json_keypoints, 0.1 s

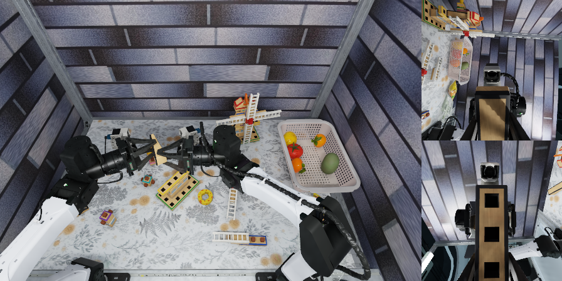R 265 75 341, 0 100 1, -9 1 -100, 31. L 298 108 339, 50 -86 -7, 9 -3 100, 31. Camera -120 -59 874, 64 0 -77, 0 -100 0
{"right": {"points": [265.7, -44.7, 339.4, 267.3, 75.0, 366.3, 262.9, 75.6, 315.5]}, "left": {"points": [237.4, 211.7, 347.3, 300.1, 107.6, 364.0, 295.3, 109.0, 313.2]}}

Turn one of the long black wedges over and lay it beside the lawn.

{"right": {"points": [265.7, -44.7, 337.2, 266.1, 75.3, 347.7, 264.1, 75.4, 327.8]}, "left": {"points": [238.1, 211.6, 346.3, 302.2, 107.1, 376.3, 294.7, 109.4, 298.7]}}
